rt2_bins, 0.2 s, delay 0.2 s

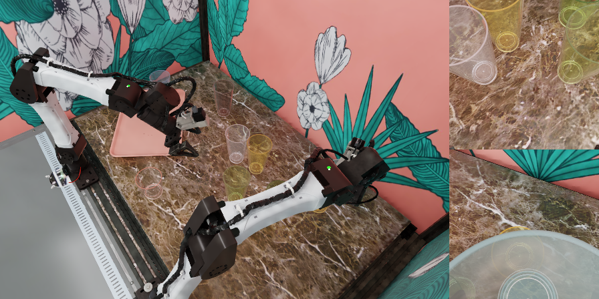R 524 -356 229, 63 26 -73, 38 -93 0, 77. L 322 6 187, 54 -44 -72, -64 -77 0, 91. Camera 39 -508 873, 38 50 -78, 79 -61 0

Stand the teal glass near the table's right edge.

0 131 108 96 128 129 128 82 129 109 122 127 127 120 1
